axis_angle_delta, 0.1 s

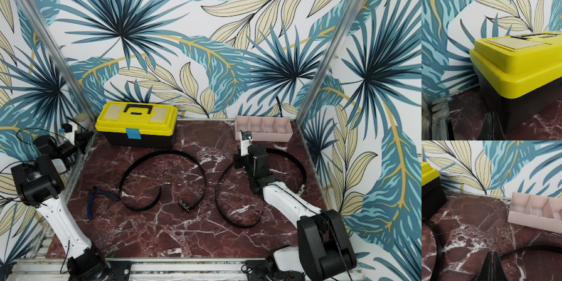R 411 -195 185, 90 21 -39, 22 -97 0, 0. L 537 474 123, 83 -55 -8, -55 -83 -2, 0. Camera -106 -59 894, 62 -2 -79, -1 -100 2

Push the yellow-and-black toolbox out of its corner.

right position: 0.0 0.5 0.1; rotation: -0.10 0.07 0.99 1.3
left position: 3.4 1.2 -1.2; rotation: -0.71 0.70 -0.02 8.7
